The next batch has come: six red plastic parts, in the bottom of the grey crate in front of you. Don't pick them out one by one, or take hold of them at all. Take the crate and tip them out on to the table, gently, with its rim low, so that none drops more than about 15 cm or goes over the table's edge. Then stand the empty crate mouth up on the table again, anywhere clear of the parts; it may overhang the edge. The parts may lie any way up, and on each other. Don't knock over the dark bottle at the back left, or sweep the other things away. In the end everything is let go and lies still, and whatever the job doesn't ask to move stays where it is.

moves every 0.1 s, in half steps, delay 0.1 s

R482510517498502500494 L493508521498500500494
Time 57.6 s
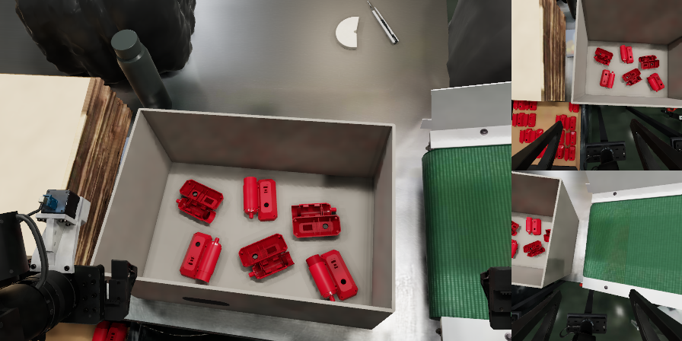C563 R569640277500587550600500500095 L435643282505588548600498493095

R464518531496504501494 L488516542496502501494
R437534557492508501489 L478530576492504501489
R426544577490514501492 L470534601492506503492
R423548587490520501490 L465532612494506503489
R423544589492524501493 L463530614497506505493
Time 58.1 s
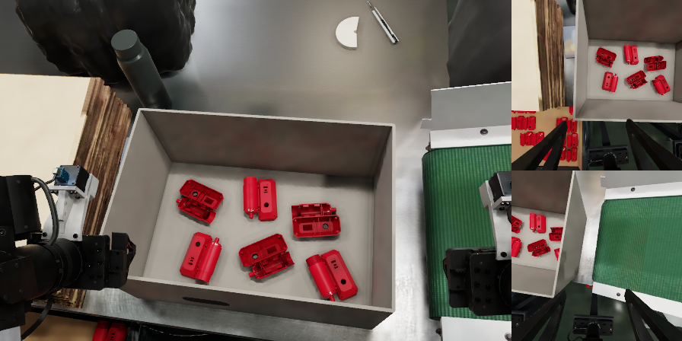C563 R555648286498591541600501502079 L432651296506591541600497491079

R426532591498528498490 L463528610497506505490
R422522594502528500493 L463528610495508505493
R435518582502524500490 L466526593494506503489
R447516570502522500493 L472526573492506503492
R472504542502518500500 L484518528492504501500
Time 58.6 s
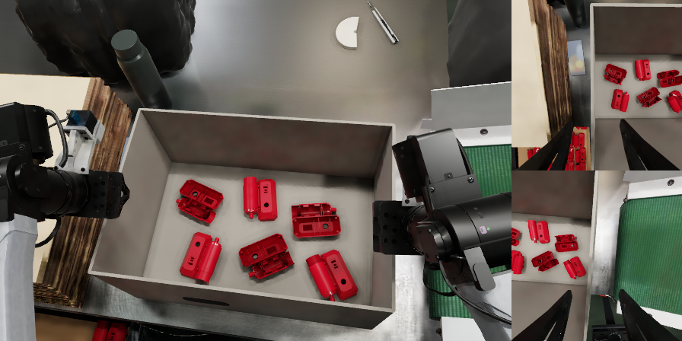C563 R539658302503594535600500493063 L425657319506592539599499488063

R489494522504514499500 L490508503494502501500
R499488508504510499500 L494502489494502501500
R503486504504506499500 L494500489
R501488504 L495500491
R500488502 L493498493
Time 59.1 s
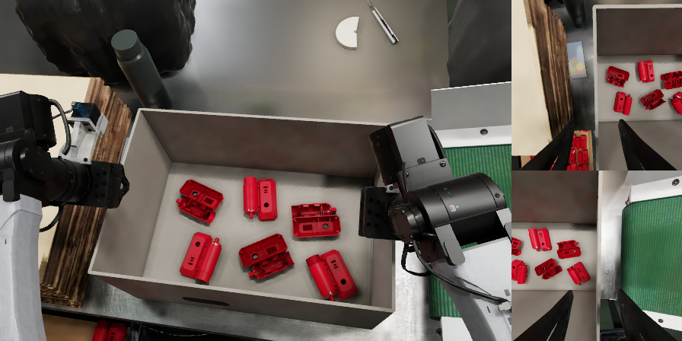C563 R538658304504593536599500488063 L425658320506593537599499486063

R500492502 L495498495
L495502497
L498508498
L500508500
L500506500
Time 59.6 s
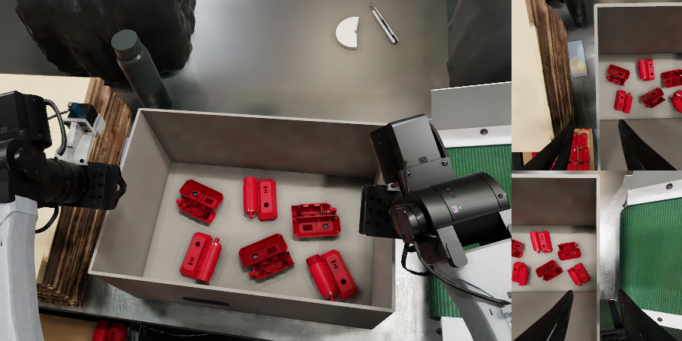C563 R538657305505593537599500487063 L424658320506593536599499486062

L500506500
hold
hold
hold
hold
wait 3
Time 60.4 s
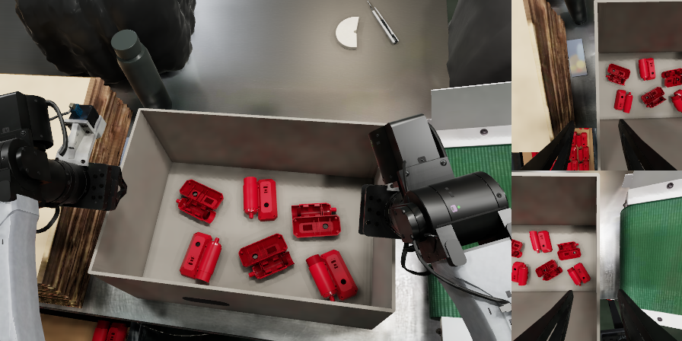C563 R538657305505593536599500487063 L424659319506593535599499486062

hold
L500496502
R503528508490500501494 L503526510490500501495
R506558515478500503494 L506556515480498503495
R507588523470500504483 L508584525470498504483
R508604525465498507486 L509598525466498505485
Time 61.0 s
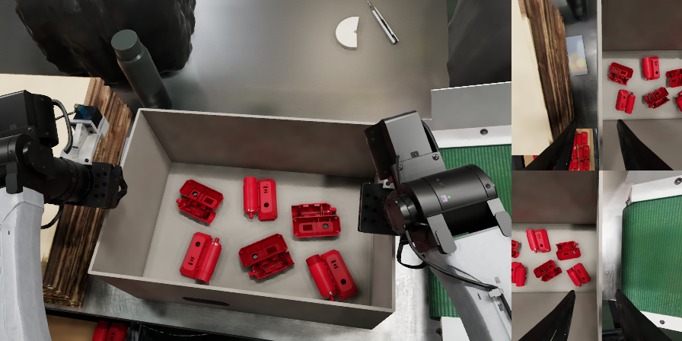C563 R537664307505595530599499487050 L424666322505596528599499487051

R509588519471498506475 L509582521470500504474
R506566517477498507481 L508562513476498503481
R505548503479498507479 L506542501478498503479
R505540495477498507488 L507536489476498501488
R506538483476498505490 L505540481476498501490
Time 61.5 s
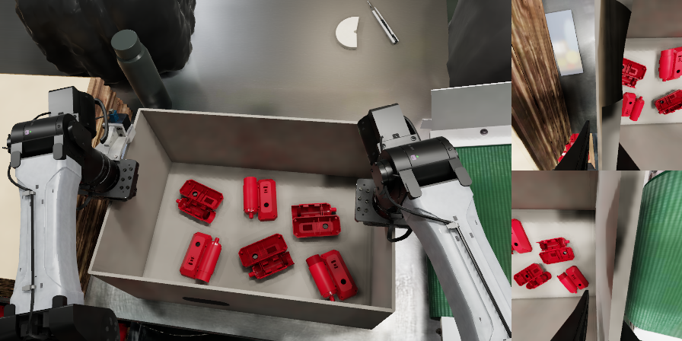C563 R539678312505599514599497486014 L426679327504599514599498486015

R499544478476498505495 L503550475474498500495
R497548476478498505495 L496552474476498501495
R497550476476500505500 L496558474474498500500
R497550476478500503500 L496558474473498498500
R497550476478502501500 L498558474475500495500
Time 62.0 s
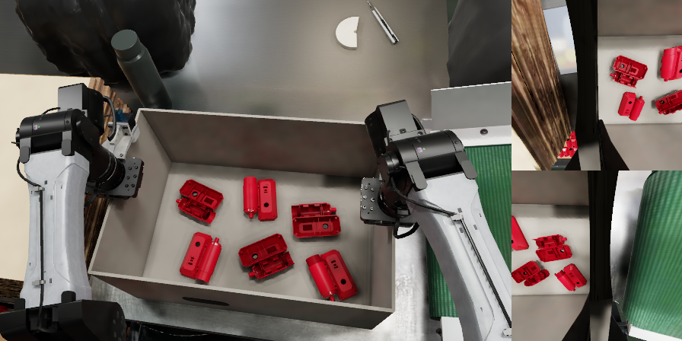C563 R540679311503599511599498488006 L426680327501599512599500487008

R497550478480502501500 L498558474475500495500
R497550478480502501500 L498558474475500495500
R497550478480502501505 L498558474475500495500
R499550476478502501490 L498558474475500495493
R499550476478502501494 L498558474475500495493
R499550478480502501495 L500560474475502493495
